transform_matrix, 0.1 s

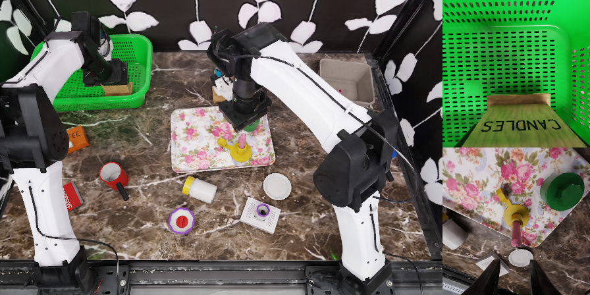R 347 -63 154, 0 -2 -100, 58 -81 2, 32. L 556 320 70, 38 1 -92, 5 -100 2, 76. Camera -3 -2 719, 45 -1 -89, 0 -100 1
right matrix: 0.815 0.580 -0.003 0.347 0.580 -0.814 -0.024 -0.063 -0.017 0.017 -1.000 0.154; gripper: 0.032
left matrix: 0.921 0.053 0.385 0.556 0.055 -0.998 0.006 0.320 0.385 0.016 -0.923 0.070; gripper: 0.076

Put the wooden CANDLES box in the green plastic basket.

right matrix: 0.815 0.580 -0.003 0.347 0.580 -0.814 -0.024 -0.063 -0.016 0.018 -1.000 0.154
left matrix: 0.926 0.059 0.374 0.556 0.058 -0.998 0.016 0.323 0.374 0.007 -0.927 0.062; gripper: 0.064
